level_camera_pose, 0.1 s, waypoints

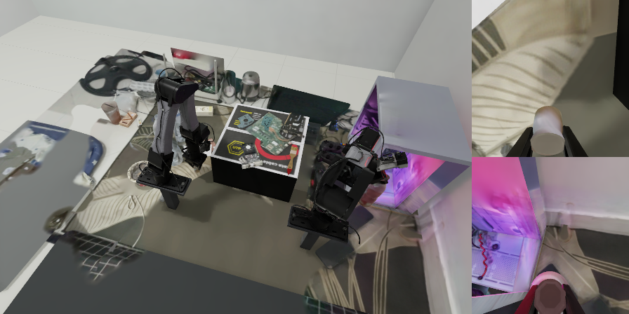R 533 760 508, 79 60 -7, -12 3 -99, 24. L -192 1013 747, -1 100 -2, 87 0 -50, 30. Camera 1083, 0 78 62, 100 0 0
R633690377579560493488503401024 L452753437499600498587500450030

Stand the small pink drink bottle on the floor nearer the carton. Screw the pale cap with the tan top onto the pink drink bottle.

R623683375576563486485496401018 L452753437500600499587500450023
